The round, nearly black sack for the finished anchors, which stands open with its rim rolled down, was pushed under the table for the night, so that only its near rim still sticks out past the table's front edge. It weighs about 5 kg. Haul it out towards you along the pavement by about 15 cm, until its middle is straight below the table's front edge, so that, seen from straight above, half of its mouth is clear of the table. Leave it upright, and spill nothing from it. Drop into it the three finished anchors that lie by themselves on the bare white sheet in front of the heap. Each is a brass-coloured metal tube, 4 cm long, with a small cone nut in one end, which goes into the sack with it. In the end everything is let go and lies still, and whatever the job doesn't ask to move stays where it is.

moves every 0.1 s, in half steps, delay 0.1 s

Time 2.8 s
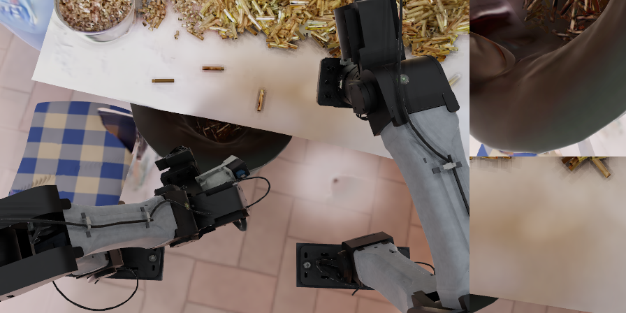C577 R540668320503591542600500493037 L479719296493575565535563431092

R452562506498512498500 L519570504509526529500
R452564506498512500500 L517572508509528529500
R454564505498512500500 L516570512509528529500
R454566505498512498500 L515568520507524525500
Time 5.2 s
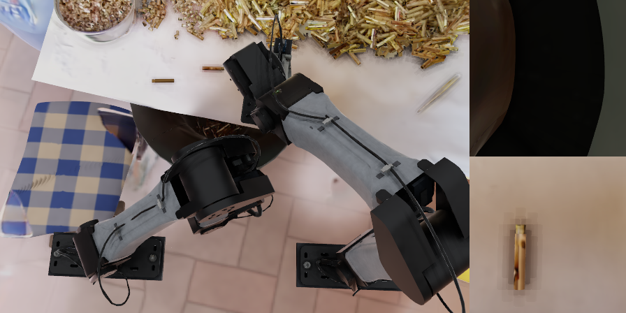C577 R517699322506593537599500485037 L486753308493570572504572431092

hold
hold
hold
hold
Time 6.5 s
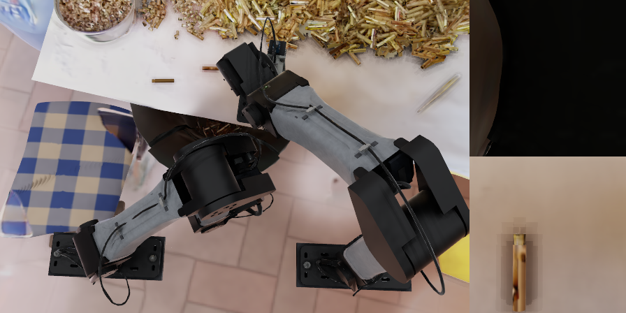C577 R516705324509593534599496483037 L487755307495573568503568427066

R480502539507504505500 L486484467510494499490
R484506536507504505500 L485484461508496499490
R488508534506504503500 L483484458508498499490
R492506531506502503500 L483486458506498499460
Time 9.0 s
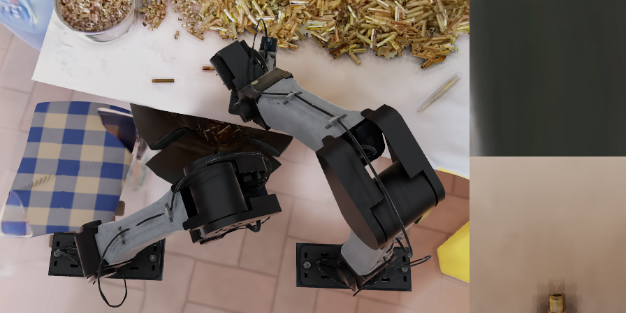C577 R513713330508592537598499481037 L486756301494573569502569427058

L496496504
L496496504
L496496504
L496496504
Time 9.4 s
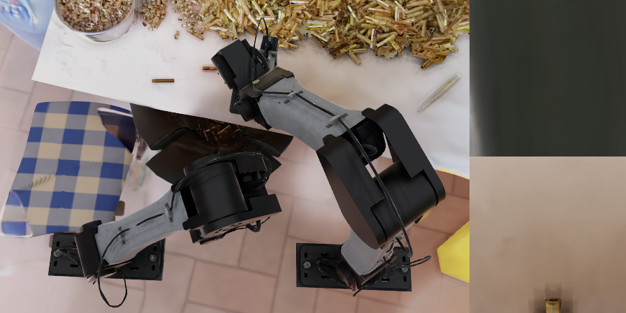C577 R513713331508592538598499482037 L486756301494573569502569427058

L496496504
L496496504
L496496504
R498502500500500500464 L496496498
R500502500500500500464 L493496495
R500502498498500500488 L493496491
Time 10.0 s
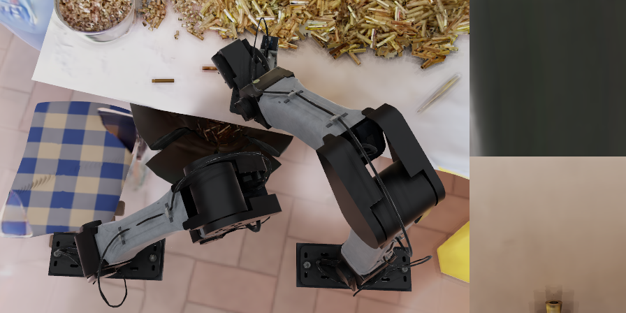C577 R513713331508592538598499482009 L486756301494573569502569427058

R500502498498500500494 L492496485
R500502498500500500494 L490496481
R500500498500500500494 L489496479
L491498475
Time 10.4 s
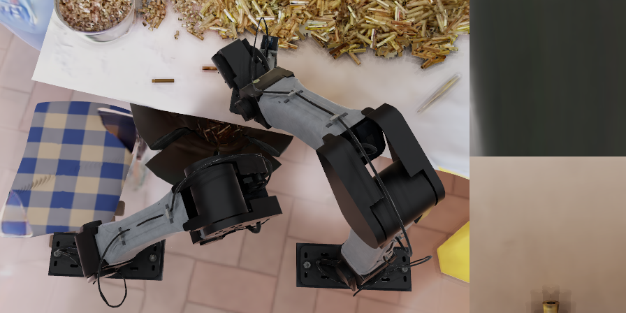C577 R513713331508592538598499482007 L486756300494572570503570428058

L491500473
L488500465
L489498459
L484498450
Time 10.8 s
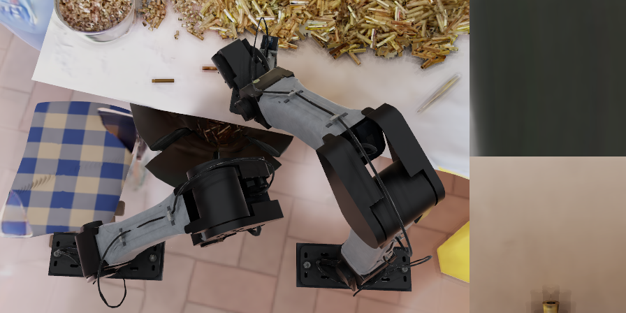C577 R513713331508592538598499482007 L486756300493571570503570429058

L481496446
R498486496 L477496444
R495472493 L473496443
R484446484500484502494 L471494443
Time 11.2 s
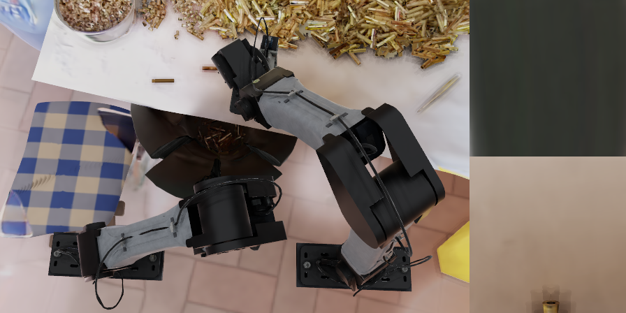C577 R514713330509593536598497482007 L486756293494571570501570429057

R471420477504468504494 L469494443500494498490
R465418490509468509494 L471492455500492496490
R446418482513460511494 L471492457501492494490
R435428463511454509494 L471492455501490494490
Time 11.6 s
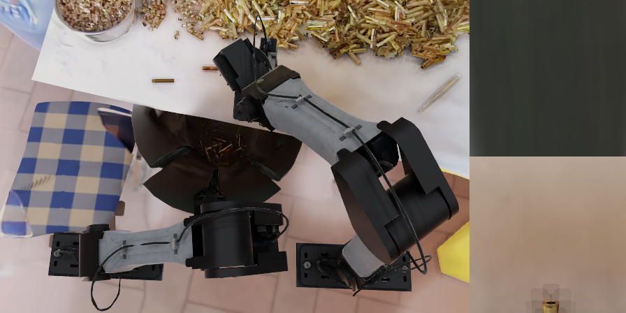C577 R513707325507594533600495493007 L485757287494572569498569428057

R442438467509460509494 L471490461501490492490
R445464458509460509494 L471490461501488492490
R447490448507456507494 L469490459501488492490
R452496451505462505494 L469490463503486490490
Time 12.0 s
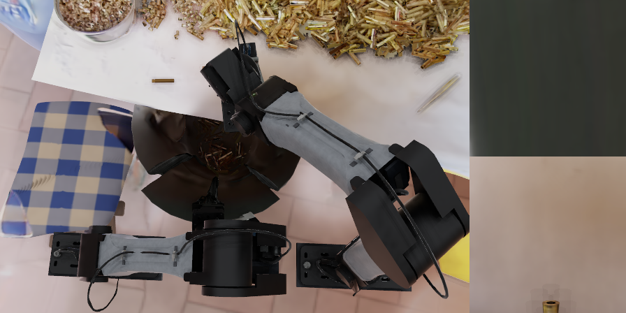C577 R506704318498594535599497514007 L484757282494572569496569428057

R455510459507460507494 L469490461503486490490
R456522465509458509494 L469492461503484490490
R464520466505462505494 L472492469503484488490
R468528472503460506494 L472492469503484488490
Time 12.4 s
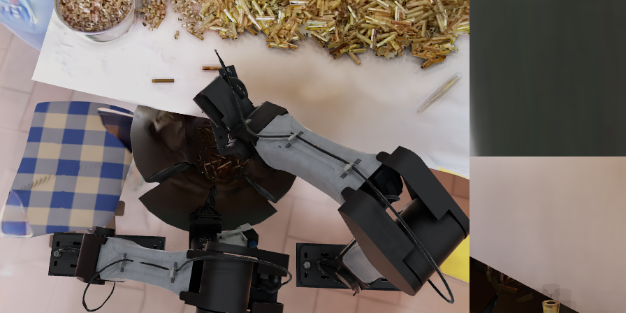C577 R502709313491594534595498530007 L482757277494572569494569428057

R468534482505460507494 L472490469503482488490
R475546475502460502494 L472490467503482488490
R483532474500470500494 L473490475500482486490
R482522482500472502494 L476492481502482486490
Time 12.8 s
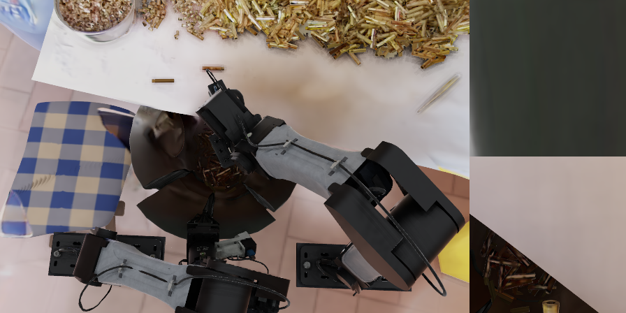C577 R500717310485593533589499545007 L481757273495572569494569428056

R479518490502474504494 L474490483503482488490
R481522490502476504494 L476490481503480488490
R486520488500480502494 L476490483501480488490
R487512489502482504494 L476490485500480486490
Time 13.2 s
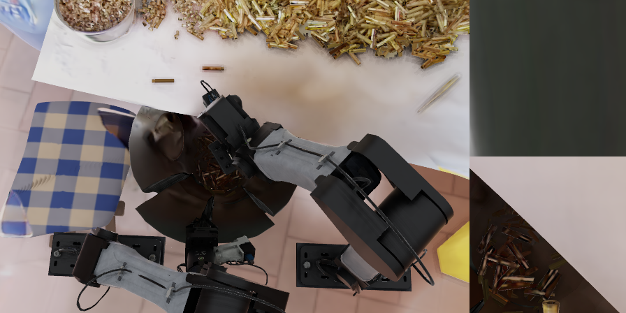C577 R498721309481593531584499554007 L481757271495572570493569428056

R485508494502484504494 L476490485500482486490
R487508495502484504494 L476490485501480488490
R487510495502484504494 L476490485501480488490
R487508495502486504494 L476492485500480486490
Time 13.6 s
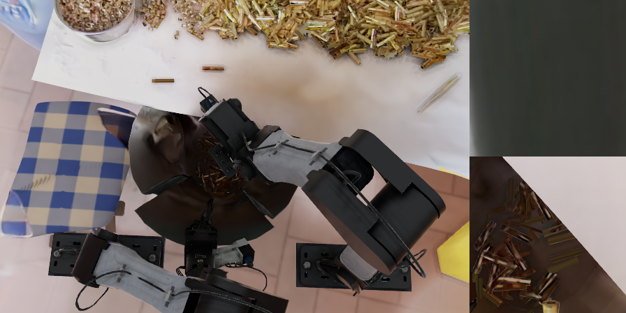C577 R498724308480593530580498559007 L480757270495572570493569428056

R487502495500490504494 L477492489500480486490
R488496497503492506494 L477492491501480488490
R486492500503494506494 L479490490501480488490
R488492499503496506494 L479490490501480488490
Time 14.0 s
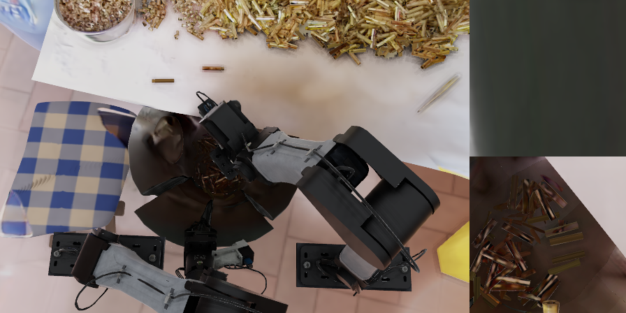C577 R498726308479594528578499563007 L480757269495572570493569428056

R488492499503496506494 L479492492501480488490
R488492499503498506494 L479492492500480486490
R492492499 L479492492500480486490
R494492499 L477490493501480488490
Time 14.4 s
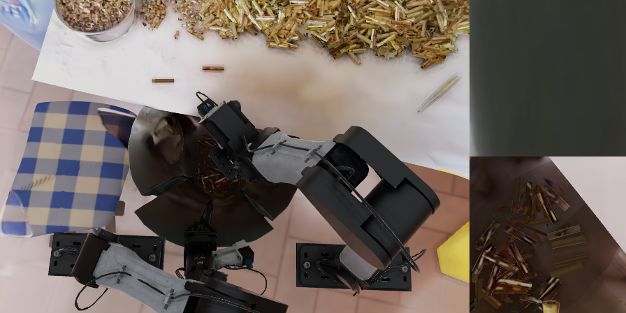C577 R497726308478593529578499563007 L480757269495572570493569428056

R494492501 L477490493501480488490
R494490503 L479490492500480486490
R496490502 L479490492501480488490
R496490502 L479492492501480488490
R496492502 L479492492500480486490
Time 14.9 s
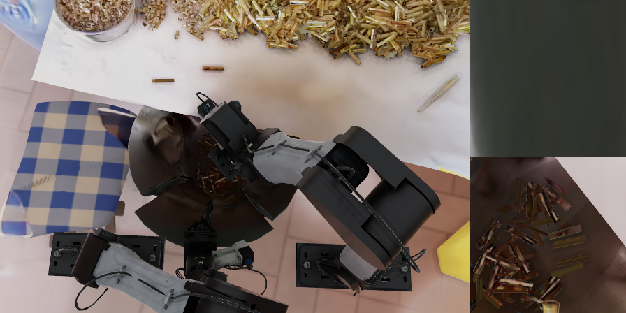C577 R497726308477593529578500563007 L480757269495572570493569428056

R498496502 L479490492500480486490
L477490493501480488490
L479492492501480488490
R498488500500498500530 L479490492501480488536
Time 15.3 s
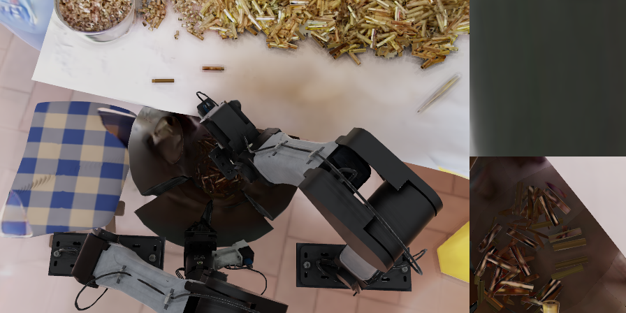C577 R497725308477593529578500563007 L480757269495572570493569428056

R498478500500498500530 L479490492501480488536
R499450506500484500519 L481494490499482488527
R496426515500470500500 L491498489497490492500
R485422526504466504500 L493500491496494496500
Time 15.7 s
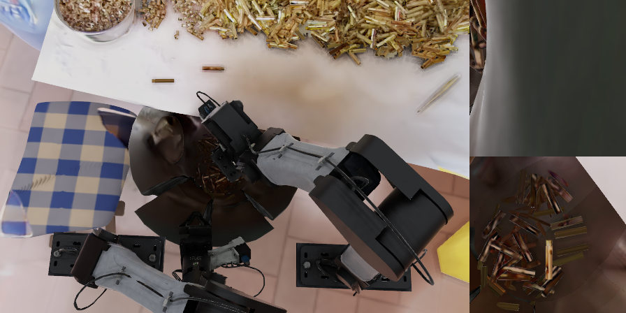C577 R499722305478594525575500566036 L478755269494570571502572430091

R477414547509462509500 L496494484494498501500
R484416550507458505500 L497486478
R488426548505460505500 L499486478
R486424568507454507500 L504472465
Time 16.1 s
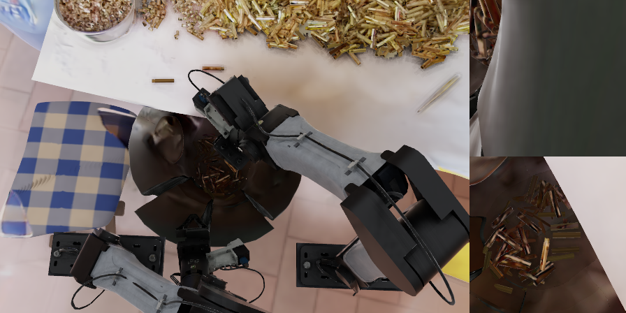C577 R499709311473594520561501579036 L477753267494570571504571430091

R491426580505448507500 L505454453
R491440596507444505500 L515448442496498496500
R493466595504442504500 L521452441493496491500
R495486573502450502500 L520468451491496491500
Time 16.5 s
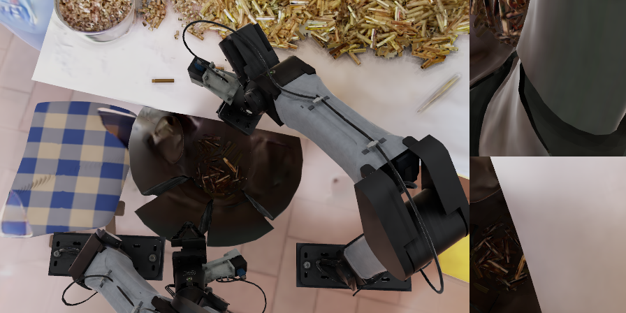C577 R499699322467593516546501589036 L476744262492568573500573431091

R497496573502452504500 L517464456491496493500
R497500573500454504500 L514462462494498497500
R497506577500458504500 L516462462494498497500
R496508553502468504500 L517480470494498497500
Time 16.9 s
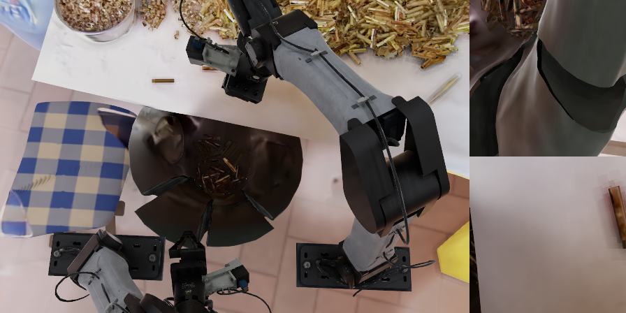C577 R500697333465593508526502597036 L476735257492569572502572431091

R495510543502472504500 L514496478494498497500
R499510538500476504500 L510502485
R499514544498478504500 L509502487
R502516538498482502500 L509502487
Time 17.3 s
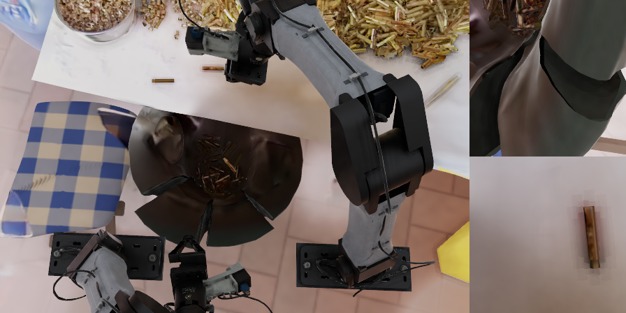C577 R499698340463593505512500599036 L477734255493570571505572430091

R500516534498484502500 L511504487
R500514530498486502500 L509502489
R502514530498488502500 L505502493
R503516528498490502500
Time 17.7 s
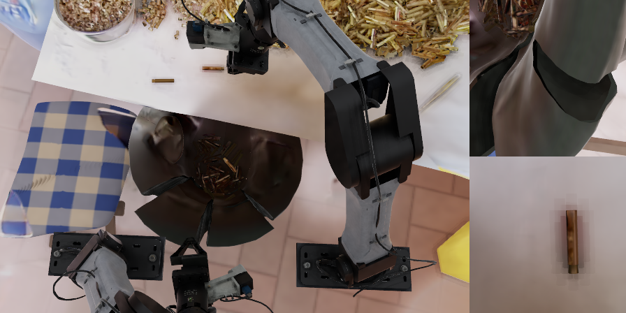C577 R499698344463593502504500600036 L478734254493571570505570429091

R503516528496490502500
R503514522496492502500
R502514516496494502500
R501514510
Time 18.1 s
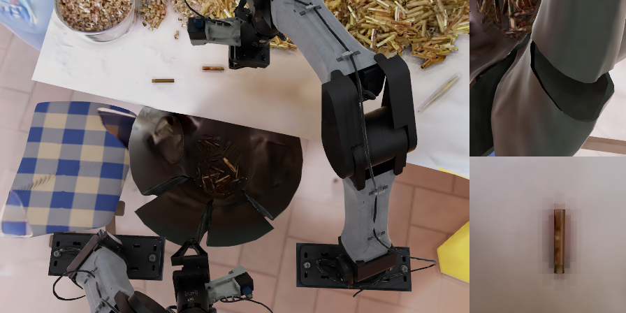C577 R500699346463593501500499600036 L478734253493571570504570429091

R501512512
R501514512
R501514512
R501512508
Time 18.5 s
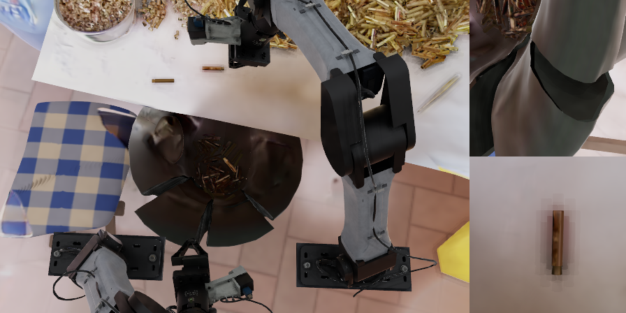C577 R500700347462593500499500600036 L478734253493571570504570429091

R500506504
hold
hold
hold
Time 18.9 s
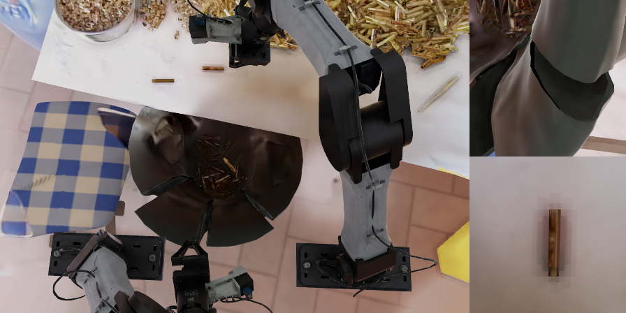C577 R500700348462592499499501600036 L478734253493571570504570429091

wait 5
R486514502500502500500
R470528502
R460542501500504500500
R457544497498506498500
R458542489496506496500
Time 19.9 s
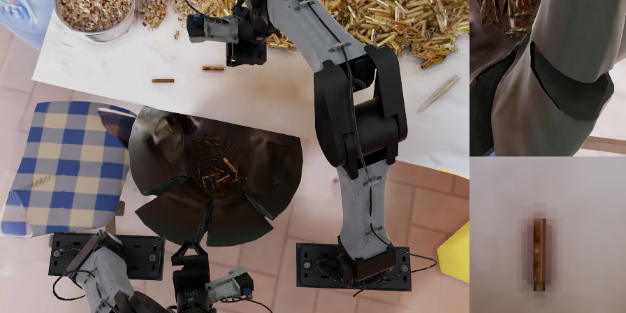C577 R497704350461592500501500600036 L478734253493571570504570429091

R470532487496504496500
R479530490
R483528492
R483530490
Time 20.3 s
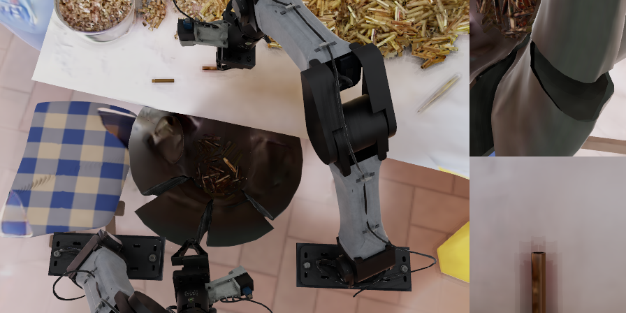C577 R493708350460592500502501600036 L478734253493571570504570429091

R484532486
R486532484
R486532484
R488534481497500494500
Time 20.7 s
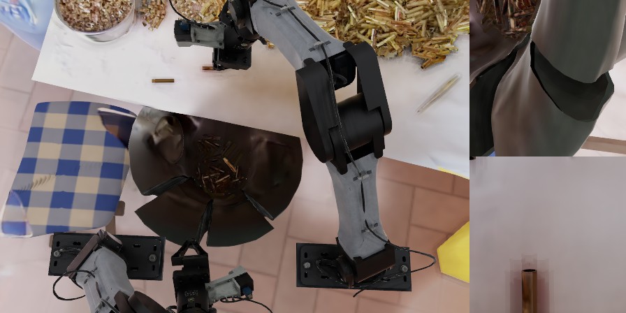C577 R491710351460592501503500600036 L478734253493571570504570429091

R490532481495500495500
R495528478495500493500
R497526478495500493500
R498520480497500494500
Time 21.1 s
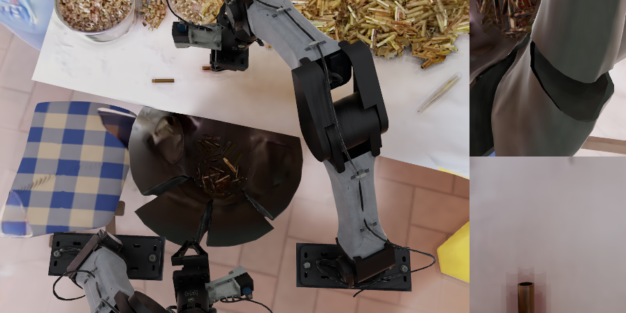C577 R490712351460592501503500600036 L478734253493571570504570429091

R496520480497500494500
R498520480495500495500
R498516482497500494500
R501510490
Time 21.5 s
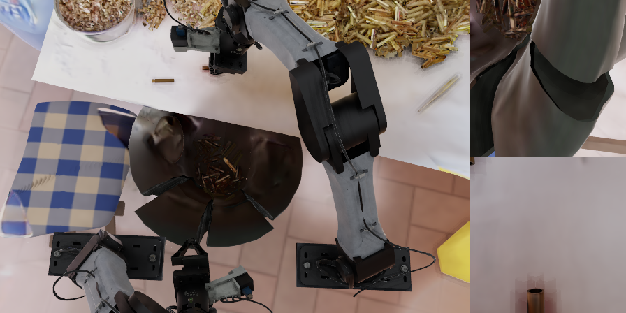C577 R490713350461592500503501600036 L478734253493571570504570429091

R503506494
R503506494
R503506494
R503506494
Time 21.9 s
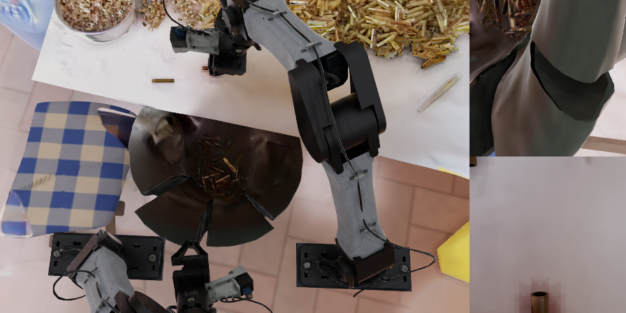C577 R490714349461592500503501600036 L478734253493571570504570429091

R503506494
R503506494
R503506494
R503506494
R503506494
R503506494
R503506494498500498464
R503506494500500498464
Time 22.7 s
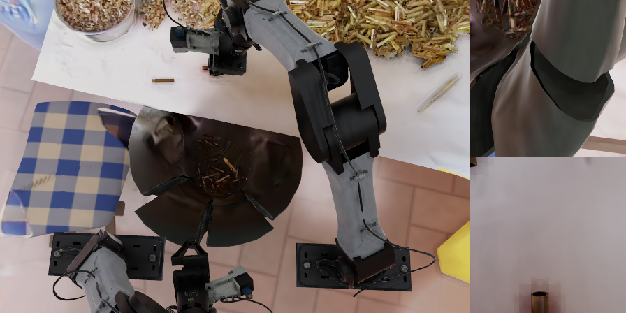C577 R489714349461592500503501600024 L478734253493571570504570429091

R504506498500500496489
R504504500500500496494
R504504500500500496494
R504504500500500496494
R504504500
R504504500
R504504500
R504504500
R504488496
R503470490500502498494
R500440468502516498494
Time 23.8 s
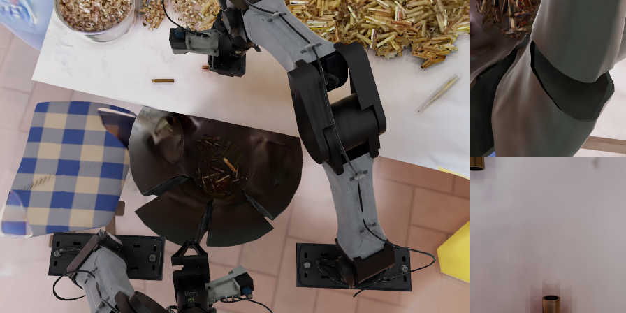C577 R489714348461592500503502600007 L478734253493571570504570429091

R498410446502530500494
R492402432504536502494
R487402437507538507494
R488418449507536509494
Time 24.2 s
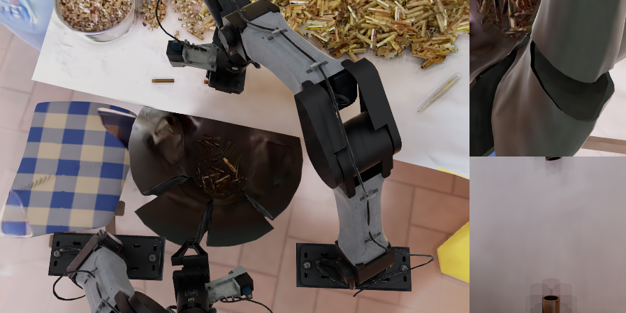C577 R490706335466594503516503599007 L478734253493571570504570429091

R491448443505538507494
R490468437505540507494
R490474437503536506494
R491488445503538508494
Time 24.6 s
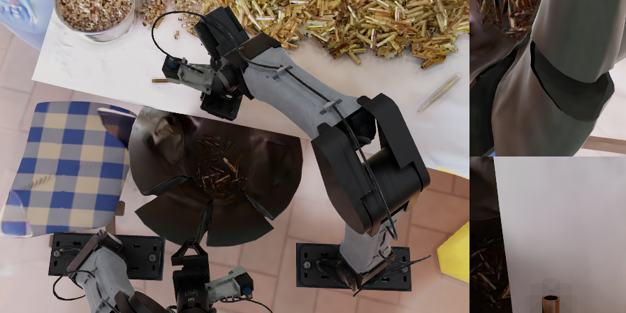C577 R489705324467594509530502595007 L478734253493571570504570429091

R490502453505540509494
R495510456505538507494
R496522462503538506494
R493526475505538507494
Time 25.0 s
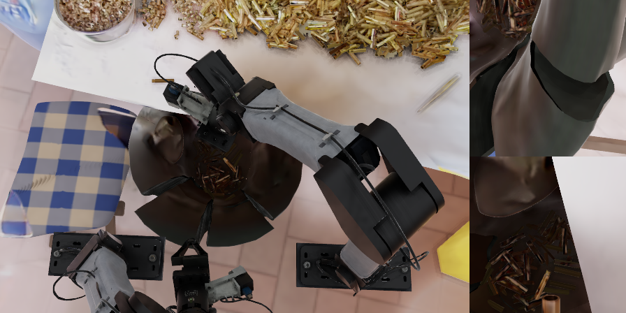C577 R488711314469594515545501590007 L478734253493571570504570429091

R494526481503536508494
R495510493503528506494
R494508501503524506494
R493512505503520508494
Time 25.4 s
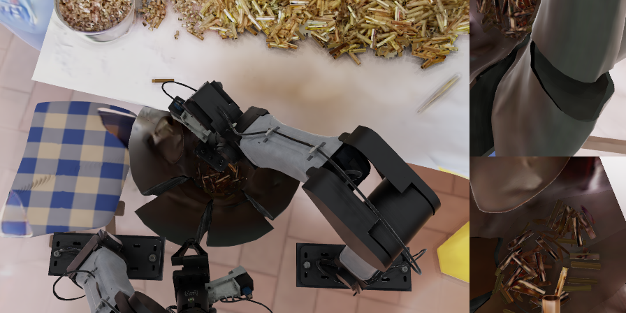C577 R488718309472594520557500582007 L478734253493571570504570429091

R494520501501518506494
R496522498498516502494
R494516501500514502494
R493510505502512504494
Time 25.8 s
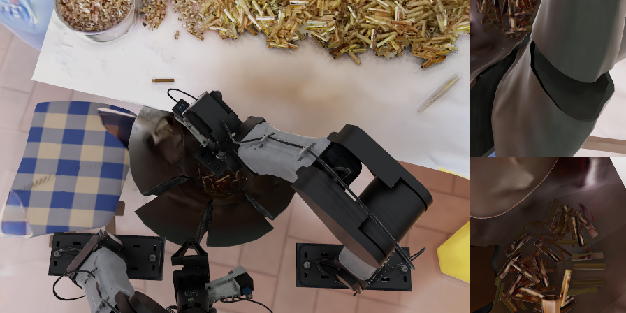C577 R488722308473593523564500577007 L478734253493571570504570429091

R493508505502510504494
R493508505500508504494
R492508503500508504494
R493504505500506504494
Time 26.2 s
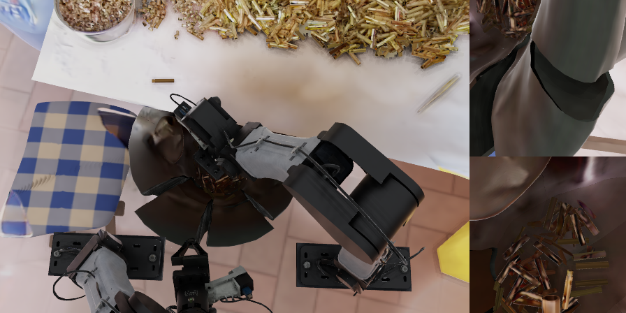C577 R489725307474593525567499574007 L478734253493571570504570429091

R493498505500504504494
R491494507
R489492507
R489492507
